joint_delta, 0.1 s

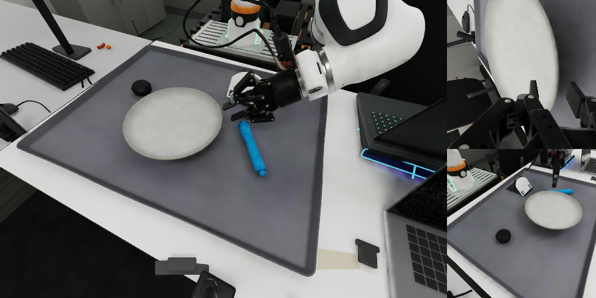R joints 16 38 24 -100 -69 95 55, 589 188 102, 32 -77 -55, -12 54 -83, 38. Camera 900 303 421, -51 -22 -83, -42 91 2

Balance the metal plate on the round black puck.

R519538496546502468455499
